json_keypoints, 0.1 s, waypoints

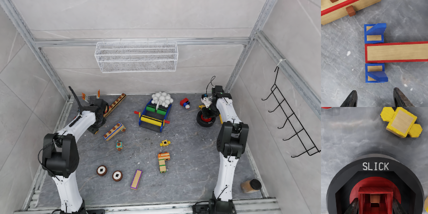R 508 -367 63, 24 5 -97, 24 -97 1, 39. L 443 314 71, 24 38 -89, 84 -54 0, 45. Camera -67 -30 912, 61 -4 -79, -5 -100 2
{"right": {"points": [479.8, -372.9, 179.3, 501.3, -338.7, 62.6, 515.3, -395.7, 63.2]}, "left": {"points": [413.7, 269.0, 178.6, 470.3, 296.5, 71.4, 415.6, 331.7, 71.3]}}

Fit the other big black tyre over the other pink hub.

{"right": {"points": [479.6, -372.6, 161.7, 506.4, -357.7, 45.2, 511.0, -377.1, 45.5]}, "left": {"points": [413.5, 268.5, 178.1, 470.1, 296.4, 70.9, 415.0, 331.6, 70.9]}}
